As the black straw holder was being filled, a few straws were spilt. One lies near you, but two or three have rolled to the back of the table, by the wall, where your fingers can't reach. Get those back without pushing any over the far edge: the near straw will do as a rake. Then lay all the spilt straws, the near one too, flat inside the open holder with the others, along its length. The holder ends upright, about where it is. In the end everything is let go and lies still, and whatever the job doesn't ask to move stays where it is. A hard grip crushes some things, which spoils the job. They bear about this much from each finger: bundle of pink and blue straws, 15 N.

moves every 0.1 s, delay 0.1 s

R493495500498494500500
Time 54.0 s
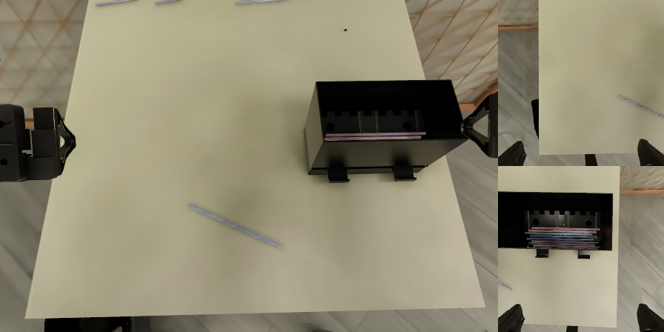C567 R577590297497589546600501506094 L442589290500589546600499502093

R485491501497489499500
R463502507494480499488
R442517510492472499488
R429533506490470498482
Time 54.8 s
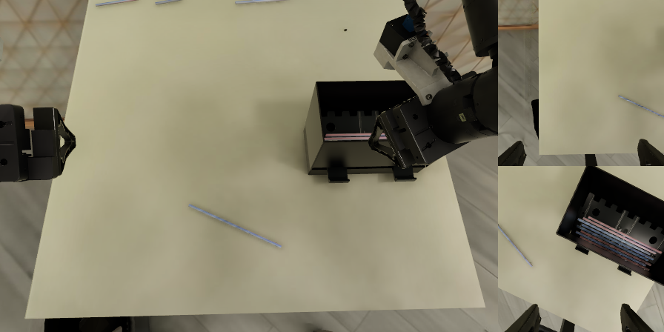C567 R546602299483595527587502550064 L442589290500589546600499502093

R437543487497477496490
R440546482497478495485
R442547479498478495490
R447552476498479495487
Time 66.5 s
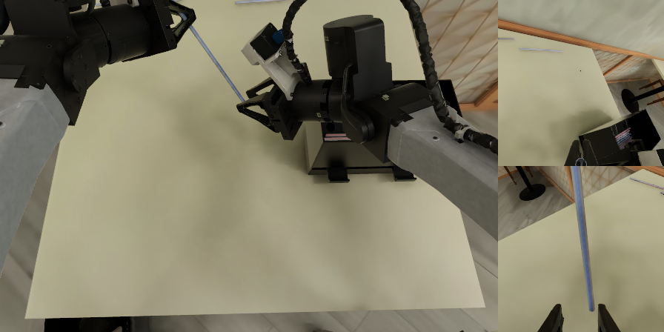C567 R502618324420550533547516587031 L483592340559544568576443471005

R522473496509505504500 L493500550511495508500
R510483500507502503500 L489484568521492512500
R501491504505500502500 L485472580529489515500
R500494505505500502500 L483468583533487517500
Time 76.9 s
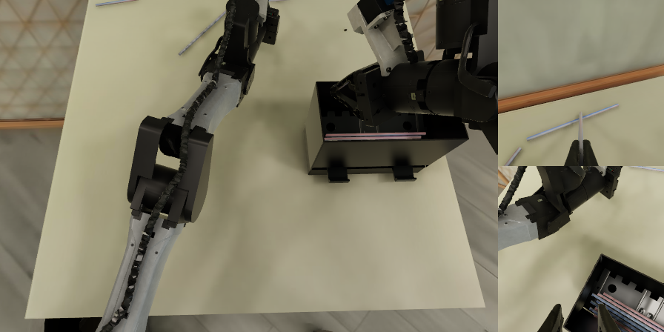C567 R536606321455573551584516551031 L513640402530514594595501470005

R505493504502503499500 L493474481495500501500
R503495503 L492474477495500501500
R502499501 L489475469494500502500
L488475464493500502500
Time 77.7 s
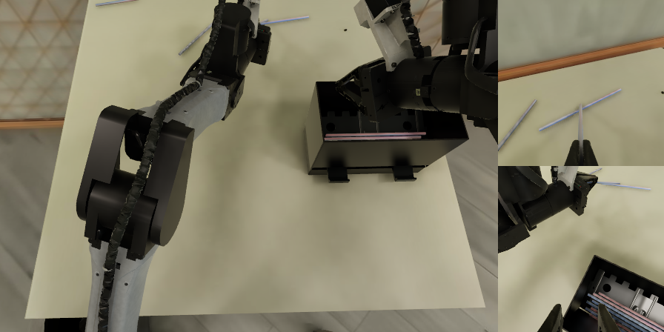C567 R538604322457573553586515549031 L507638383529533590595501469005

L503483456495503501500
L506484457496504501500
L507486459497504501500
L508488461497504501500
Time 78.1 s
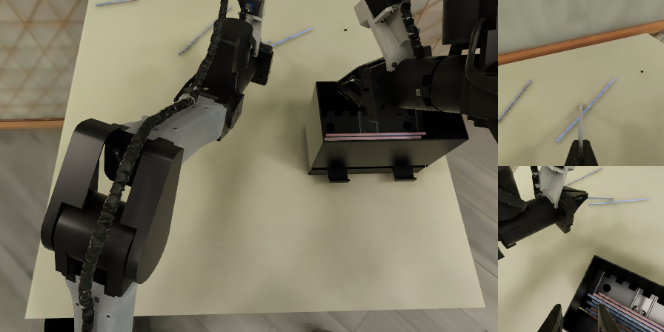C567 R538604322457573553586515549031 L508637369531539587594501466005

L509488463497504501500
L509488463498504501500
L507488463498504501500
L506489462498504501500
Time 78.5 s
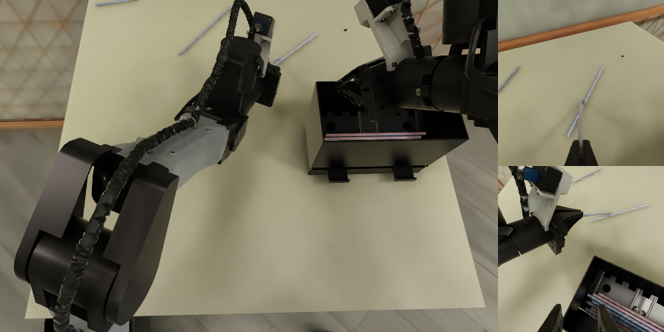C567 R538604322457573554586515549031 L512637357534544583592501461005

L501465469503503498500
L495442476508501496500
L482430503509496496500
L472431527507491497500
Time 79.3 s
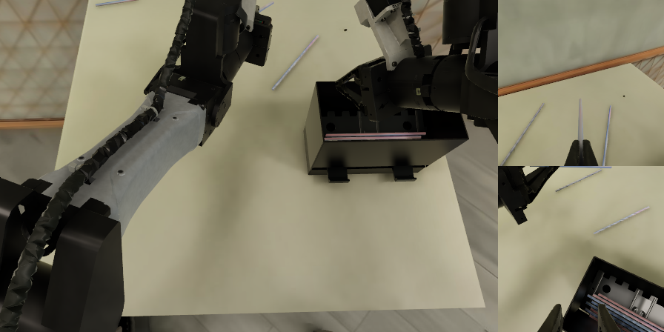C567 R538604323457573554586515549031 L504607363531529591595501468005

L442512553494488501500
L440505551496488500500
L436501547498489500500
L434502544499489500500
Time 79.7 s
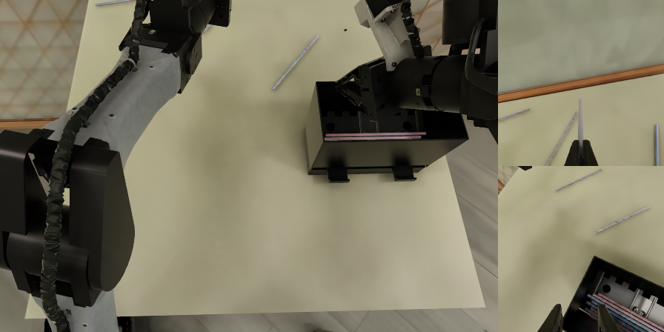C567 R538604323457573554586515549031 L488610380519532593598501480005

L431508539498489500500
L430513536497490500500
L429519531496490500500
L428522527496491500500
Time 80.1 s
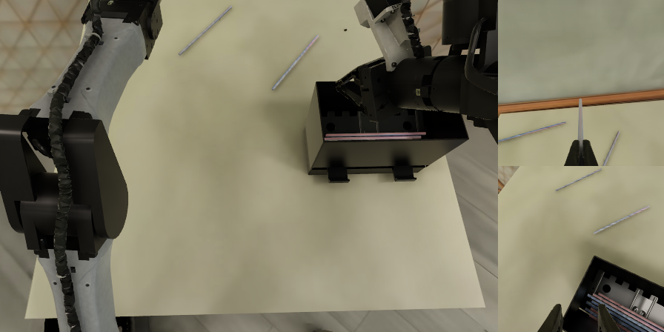C567 R538604322457573554586515549031 L463609397505528596600501495005

L430531522494491500500
L432539518493491500500
L451550511491493499500
L470558506488495499500
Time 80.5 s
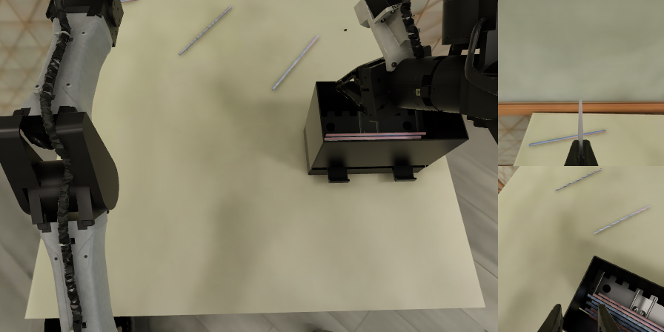C567 R538604322457573554586515549031 L440616405494529595600501506005

L487551502489497499500
L495537501491498499500
L497519499495498499500
L498505500
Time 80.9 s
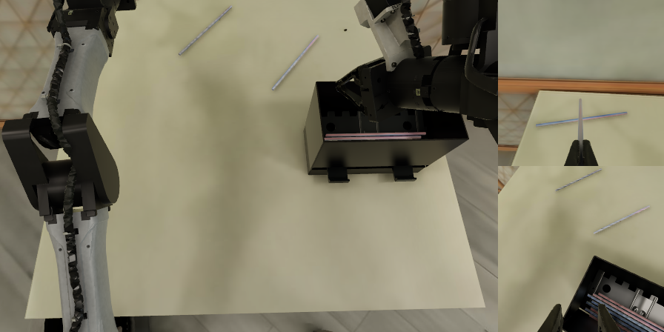C567 R538604322457573554586515549031 L434631406491539592600500509005

L498500500
L498500500
L498500500
L498501500
L498501500
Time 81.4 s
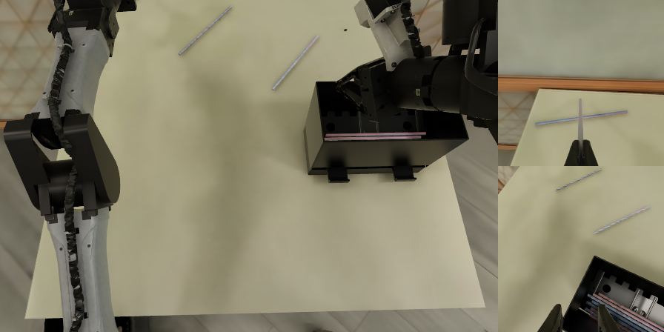C567 R538604322457573554586515549031 L434631406491539592600501510005

L498504499
L499506499
L499507499
L500507499
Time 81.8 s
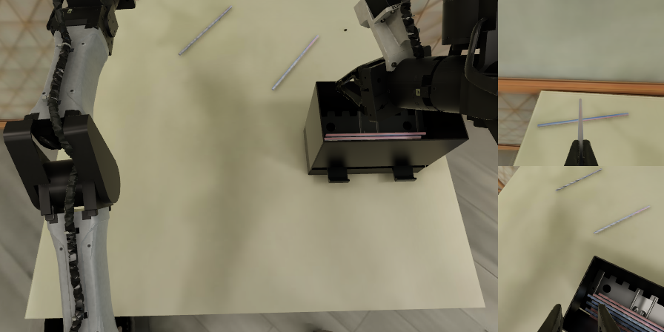C567 R538604322457573554586515549031 L434630406490539592599501510005

L500505499
L500502500
L500502500
hold
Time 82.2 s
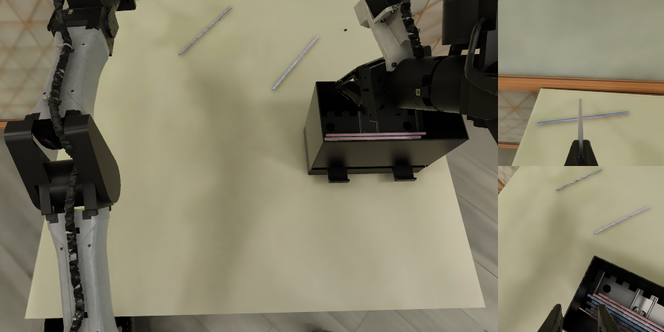C567 R538604322457573554586515549031 L434631406490540591599500511005

hold
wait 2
R495501505503496499500 L499506499499500500500
R490501509507492498500 L497512499498500500500
R482502516514486496500 L498513498
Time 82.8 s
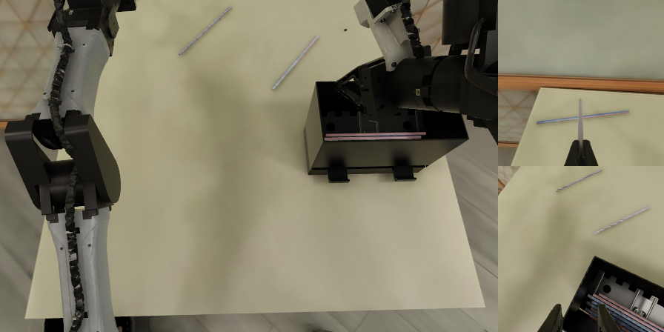C567 R537604323457572554586514550031 L434632406490540591599500511005

R475504521519481494500 L498511498497500500500
R470505524523478492505 L498508497
R466505526525476492505 L498501497499500500500
R465505525526475491500 L498499495499500500500
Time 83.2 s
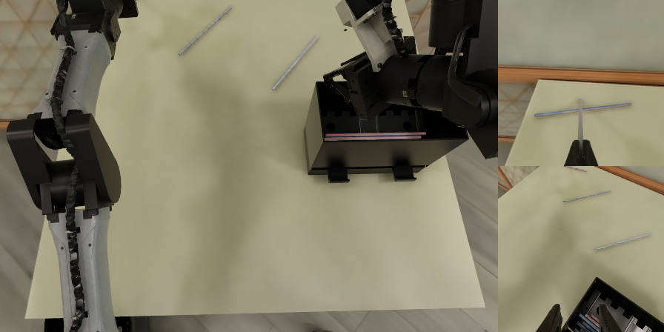C567 R532604327451565558577501564034 L434637405490544590599500511005

R465503524527476491500 L498495494499500500500
R464501521528476491500 L499489492499500500500
R464500518529477491500 L499480491500500500500
R465501515530478491505 L499472487500500500500
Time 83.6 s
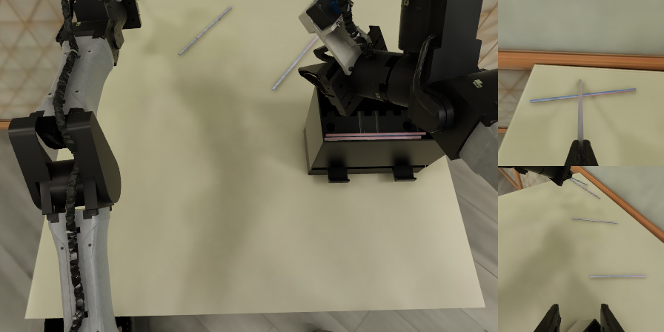C567 R524605333443555561560478577035 L434644403491549587599500511005

R465501513530478491505 L499464484500500500500
R465501511531479491505 L500459479500500500500
R465499509531480491500 L501458475500500500500
R469500506528482492500 L502460467499500500500
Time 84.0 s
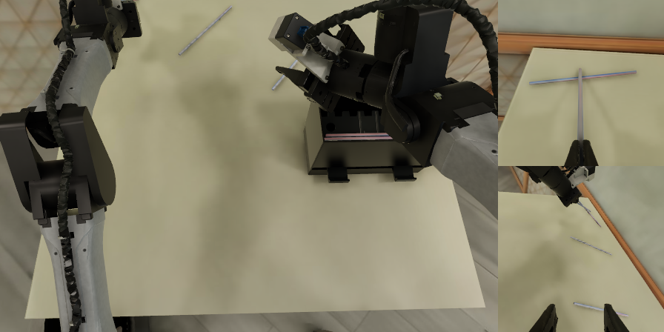C567 R515606336434543562542452577041 L435646397491555583599500511005

R472499505526484493500 L502461463498500500500
R478500504520488495500 L503462460498500500500
R481502503516491496500 L504463459499500500500
R486504502510494497500 L508466457499501500500
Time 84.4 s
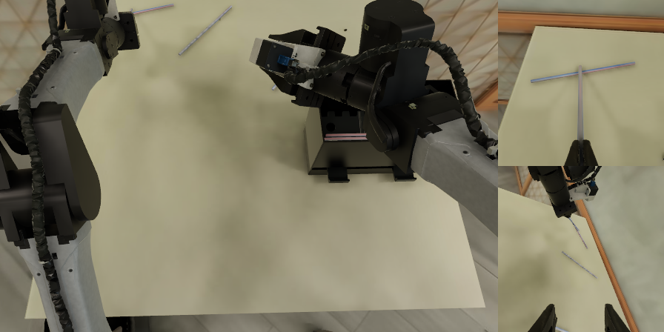C567 R509605336428534561529434570041 L436644386492562578599500511005

R489506501505496498500 L510469457499502500500
R491508501502497498500 L514470460500502500500
R492510501 L517472462500503500500
R492510501 L519474465500504500500
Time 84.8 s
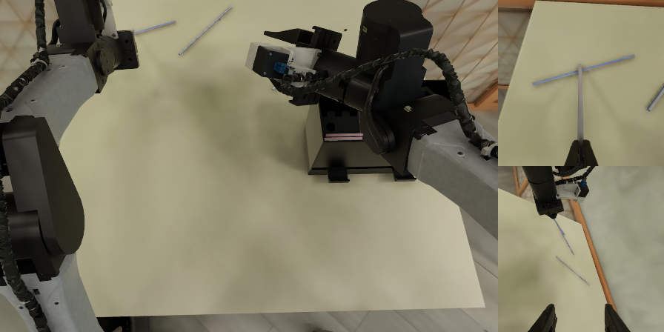C567 R508603336426529561525428565041 L439643370493569572600500510005

R492510501 L518476466501504500500
R494509501 L517477466501503500500
R496504501 L517478465501504500500
L517478466501504501500
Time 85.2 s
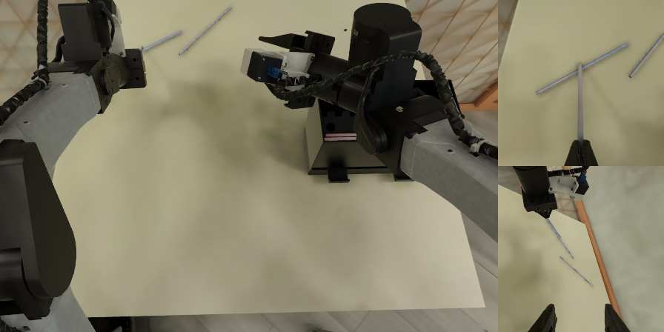C567 R506606336426531559523428566041 L445642358495572569600500507005

R500498501 L517479466502504500500
R500498501 L512456471508503501500
L506434477514502501500
L514430489510511498500
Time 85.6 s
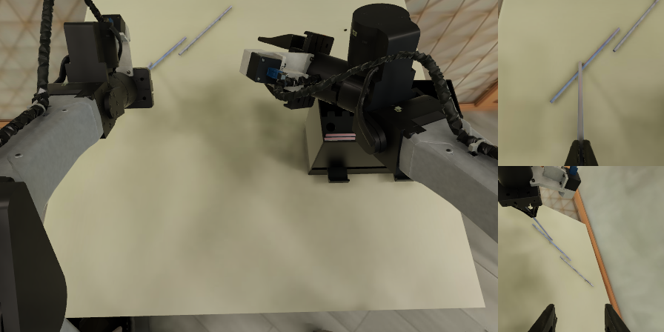C567 R506606336426531559522428566041 L450641348498574567600500504005

L525439497504520495500
L536455496496529492500
L543465490491534490500
L546472480489536488500
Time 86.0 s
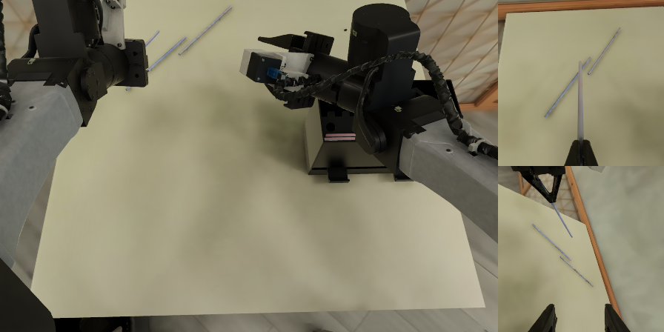C567 R506606336426531559522428566041 L456620348512568573599496488005

L546474472488537486500
L545467464489537483500
L544459460491537481500
L540456459494533480500
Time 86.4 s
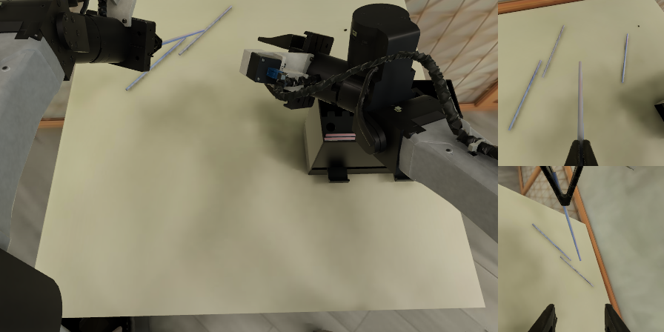C567 R506606336426531559522428566041 L467612346538571560591484462005

L535458459495529480500
L527468463495523483500
L521474469496518486500
L513483477497512490500
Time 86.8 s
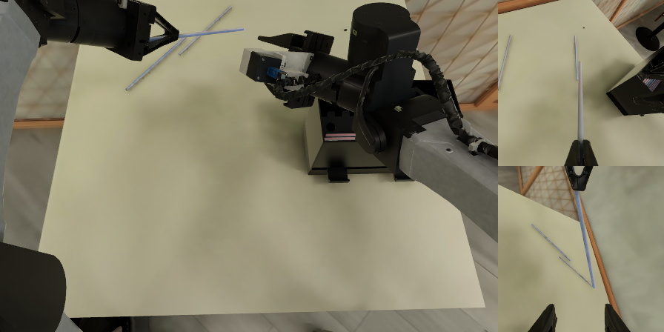C567 R506606337426531559523428566041 L477599339563564544574469440005

L508488483499508492500
L505490488500505494500
L503490491501504495500
L502491492501504496500
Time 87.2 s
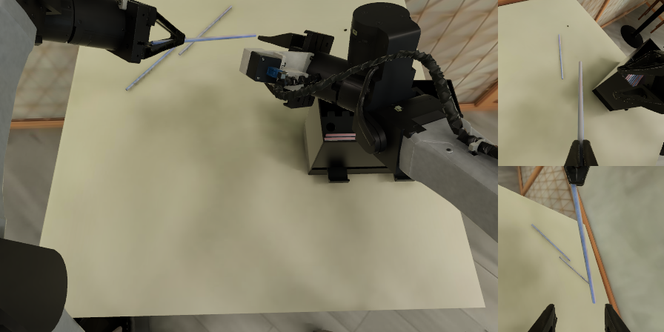C567 R506606337426531559523428565041 L480597335569562537567462436005

L502491492501503497500
L501492494502502497500
L501492496502502498500
L501493497
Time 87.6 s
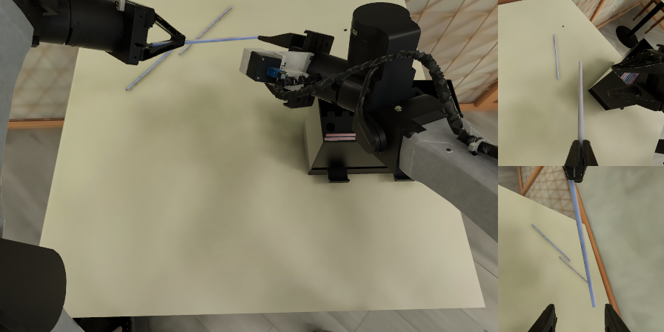C567 R506606337426531559523428565041 L480596334572560535565460435005

L501494497
L500495498
L500495499
L500495499
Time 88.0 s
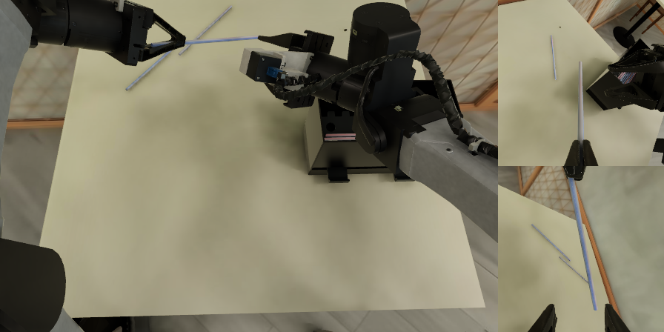C567 R506606337426531559523428565041 L480596333573559534564460434005

L500495499
L500496499
L500496499
L500497500
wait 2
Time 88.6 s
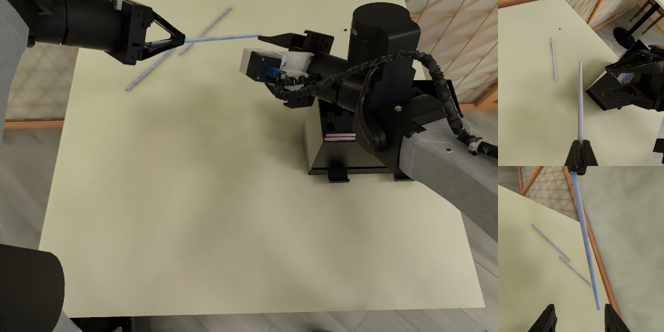C567 R506606337426531559523428565041 L480595333573559535564461434005

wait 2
R498494505506497494500
R497487510512493487500
R498489509511494488500
R500497503506496491500
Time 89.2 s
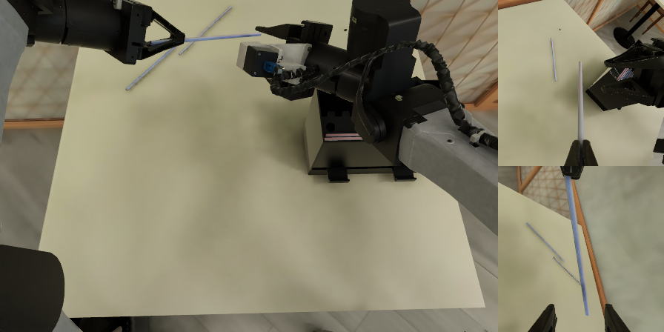C567 R505602339425530560517422560041 L480594333573559535564461434005

R496512500500497494500
R491516503498497495500
R485515509498496497500
R479514511498496498500
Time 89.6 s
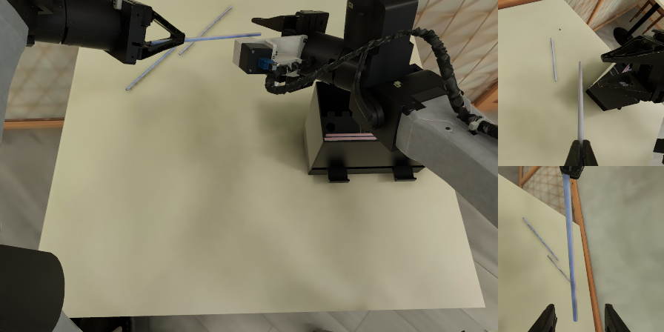C567 R503602342425532559511419558041 L480594333573559535564461434005

R478513509498496498500
R480511508498496499500
R485509505499497499500
R489507504
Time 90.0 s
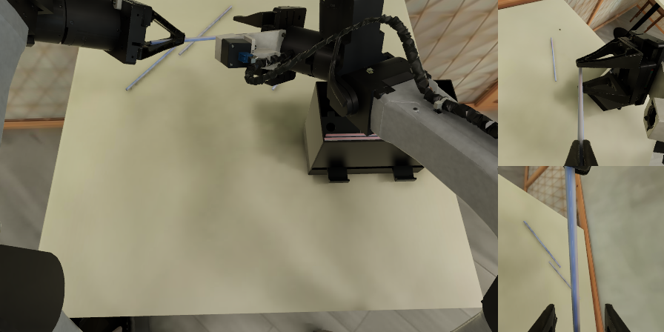C567 R497605346424533556508420559041 L480594333573559535564461434005

R494505499499498499466
R498502497500499499466
R500501497500499499483
R500501497
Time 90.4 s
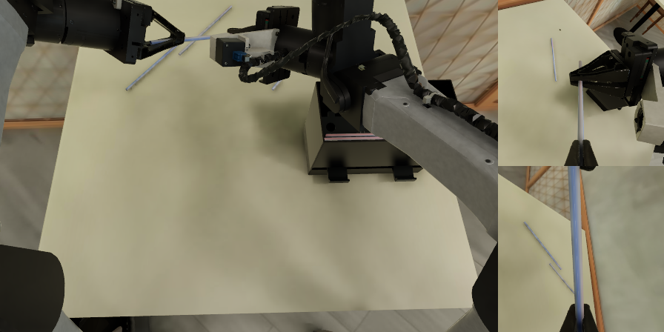C567 R495606347423533555508420560006 L480594333573558536564461434005

R500501497
R500501497
R500501497
R500501497
R500501497
R500501497
R500501497
R500501497
R500501498
R500501498
R500501498
R500500498
R500500498
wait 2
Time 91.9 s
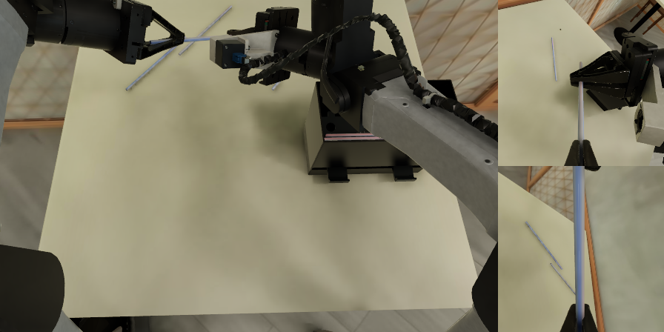C567 R495607346423534554507420560006 L480594333573559536564461434005

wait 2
L499500500500500500527
L499500500500500500527
L495496498501498500515
R500497501 L490492495502497500500
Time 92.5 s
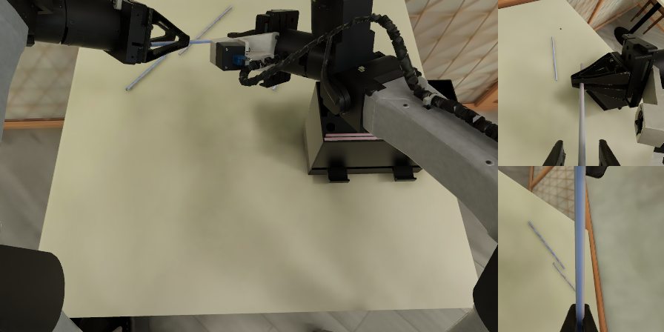C567 R495608346423535554506421561006 L480595333573559535564461434030

R500496501 L481485491504495500500
R500497501 L474477485505493500500
R500497501 L470467481508491501500
R500498501 L470462478509491501500
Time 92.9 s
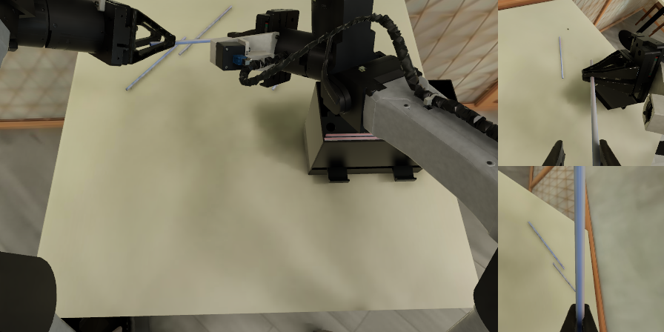C567 R495607345423535554506421561006 L474593332570559540568462437031

R513501508498504496500 L481471482507494501500
R526504514496508492500 L491483487504497500500
R551508519492514485500 L491511509501499504500
R572508525490519480500 L483531529499499508500
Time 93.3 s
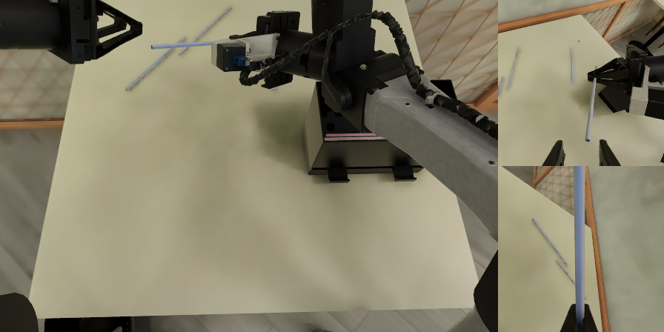C567 R497609346425539554504422563006 L467585329566556549573468440031

R588511519486521476500 L477546543499500512500
R592514509483520473500 L471556551500500514500
R591516493480517472500 L470558547501501515500
R590517482478515472500 L469553543503501516500
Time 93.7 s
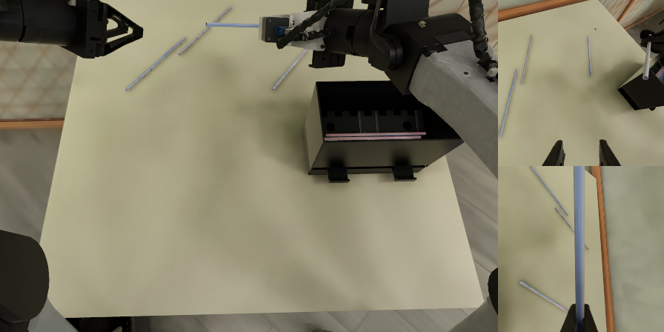C567 R521609353446558561502428570006 L461601341561564547576471442031

R588517470476514472500 L468551541504502517500
R587515461474512473500 L469553539504502517500
R584510452472510474500 L469558536503503516500
R582506445471509475500 L470562533501503516500
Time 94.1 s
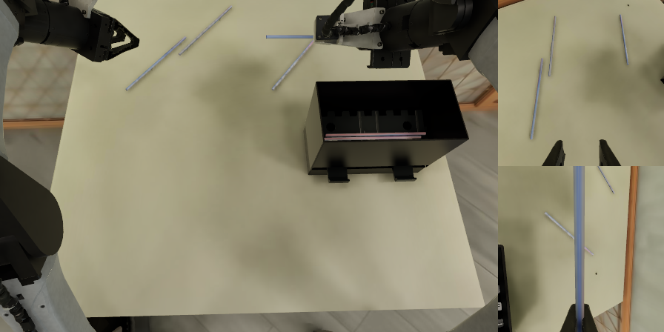C567 R547611347471579554497443582006 L453619354551573546579482441031

R570508446471507477500 L471565529501503516500
R559512447471505480500 L472566526501504515500
R540518460474503484500 L478559518501504513500
R529523472477502487500 L482552515502503511500
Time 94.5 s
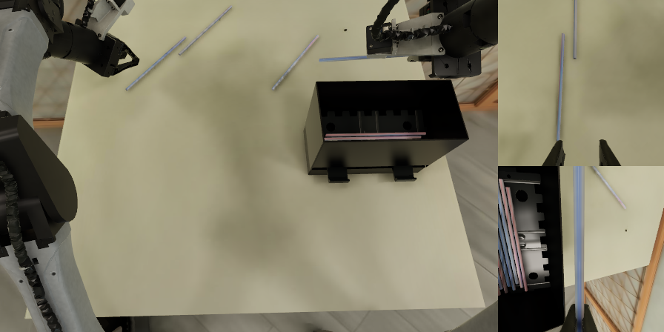C567 R566607335491592539494460592006 L446642362542580542579490439031

R519525483482501491500 L487537509502502508500
R514522488486501494500 L491528506502502506500
R511515491490501496500 L494520503501502504500
R510512494492501497500 L496515500500502503500
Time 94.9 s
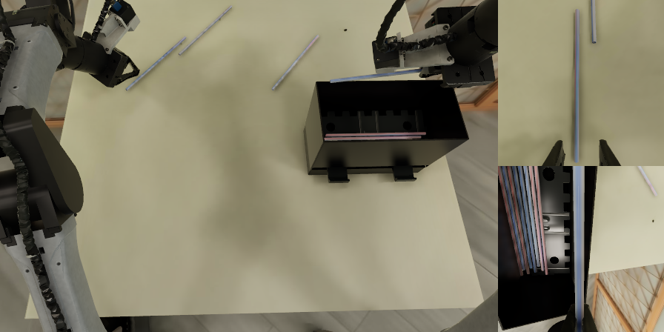C567 R569610331498596529492471595006 L443652365537582543579497438031

R509512496493501497500 L498512498
R509512497494501498500 L499511497
R508511497494501498500 L499511496
R505507498496501499500 L500511495
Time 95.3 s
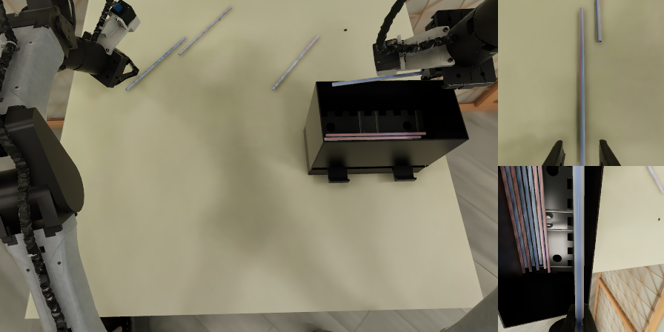C567 R571612331499597526492474596006 L442653366536582544578500438031

R502503498 L500510496
L499507497
L499503499
hold
